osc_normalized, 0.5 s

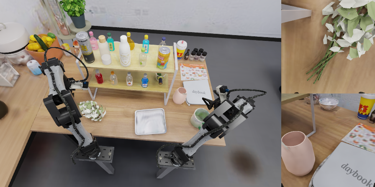R 344 -415 171, 76 57 -31, 61 -79 4, 92. L 283 390 171, 7 -5 -100, -98 -21 -6, 61. Camera -193 -22 932, 56 2 -83, 7 -100 3

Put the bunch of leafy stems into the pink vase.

[-0.002, 0.004, 0.002, 0.001, -0.003, 0.005, -1.00, 0.047, 0.063, -0.062, 0.055, 0.076, -0.111, -0.29]
